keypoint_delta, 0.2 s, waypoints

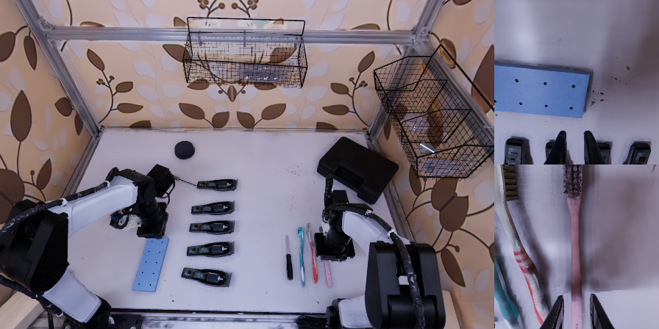R 237 839 338, -1 100 -1, 100 1 -4, 21. L -261 801 397, 0 100 -1, -2 1 100, 14. Camera 862, 0 77 64, 100 0 0

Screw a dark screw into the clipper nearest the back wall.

R498433535437480493443502525 L500500500500500496500500504
